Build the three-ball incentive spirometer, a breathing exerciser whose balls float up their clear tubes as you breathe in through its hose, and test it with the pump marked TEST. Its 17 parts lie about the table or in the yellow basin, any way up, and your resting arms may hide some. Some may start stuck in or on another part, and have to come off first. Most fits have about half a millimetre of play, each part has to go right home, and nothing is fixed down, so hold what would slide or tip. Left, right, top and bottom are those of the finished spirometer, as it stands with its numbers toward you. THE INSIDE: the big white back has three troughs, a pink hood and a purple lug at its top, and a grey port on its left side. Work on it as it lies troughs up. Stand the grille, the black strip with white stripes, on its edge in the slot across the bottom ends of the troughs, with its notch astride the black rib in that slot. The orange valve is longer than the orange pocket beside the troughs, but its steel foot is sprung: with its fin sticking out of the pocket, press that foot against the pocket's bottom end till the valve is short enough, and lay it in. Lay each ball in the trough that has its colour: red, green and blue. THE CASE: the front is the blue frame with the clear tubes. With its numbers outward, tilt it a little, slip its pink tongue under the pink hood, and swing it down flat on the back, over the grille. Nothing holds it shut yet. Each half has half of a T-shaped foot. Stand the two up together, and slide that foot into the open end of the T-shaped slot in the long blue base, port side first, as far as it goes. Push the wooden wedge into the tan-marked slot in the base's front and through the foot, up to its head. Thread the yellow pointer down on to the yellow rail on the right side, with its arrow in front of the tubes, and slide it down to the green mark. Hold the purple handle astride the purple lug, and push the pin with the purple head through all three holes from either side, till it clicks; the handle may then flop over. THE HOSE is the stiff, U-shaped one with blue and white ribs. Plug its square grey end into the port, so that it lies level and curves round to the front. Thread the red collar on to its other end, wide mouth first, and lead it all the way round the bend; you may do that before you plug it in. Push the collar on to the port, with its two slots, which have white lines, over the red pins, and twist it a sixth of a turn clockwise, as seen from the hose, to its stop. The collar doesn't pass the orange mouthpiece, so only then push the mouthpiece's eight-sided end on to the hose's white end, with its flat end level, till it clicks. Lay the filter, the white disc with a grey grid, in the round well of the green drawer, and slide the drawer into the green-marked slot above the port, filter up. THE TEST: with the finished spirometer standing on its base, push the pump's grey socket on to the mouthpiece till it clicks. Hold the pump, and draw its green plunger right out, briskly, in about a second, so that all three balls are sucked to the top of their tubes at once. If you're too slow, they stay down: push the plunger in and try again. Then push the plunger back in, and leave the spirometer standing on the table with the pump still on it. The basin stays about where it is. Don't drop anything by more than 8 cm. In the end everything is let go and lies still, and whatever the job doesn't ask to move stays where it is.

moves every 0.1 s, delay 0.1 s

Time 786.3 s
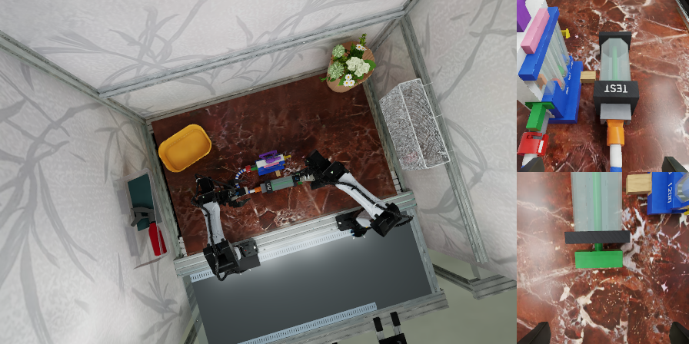C587 R559812257479598499475495597085 L488810243584550522528495404081

R509485499 L505492492
R506484500 L505492493
R505484501 L503493496
R505484501500500503500 L502495497
R505484501500500503500 L502498499
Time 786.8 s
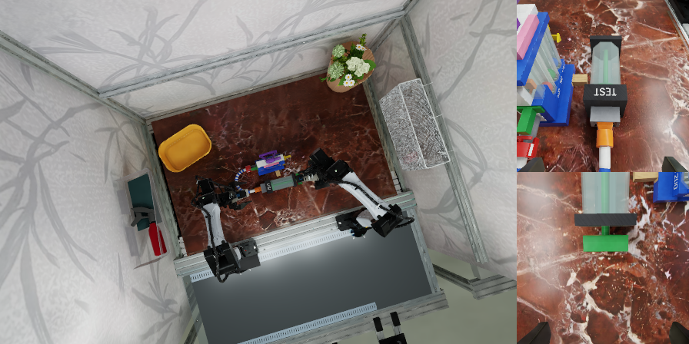C587 R563809257482598498473497596085 L489808240584550520526494404081

R503486501500500503500
R501488500500500504500
R499490499500500504500
R498491499501500504500
R498491500501500504500
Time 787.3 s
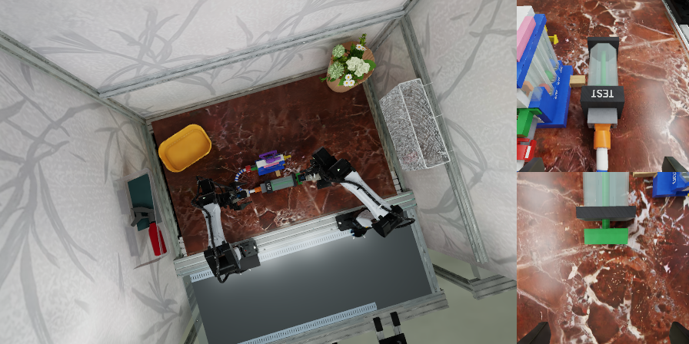C587 R564807257482598497473498596085 L489808240585550519526494404081

R498492500501500504500
R498493500500500503500
R498496500
R498498500
hold
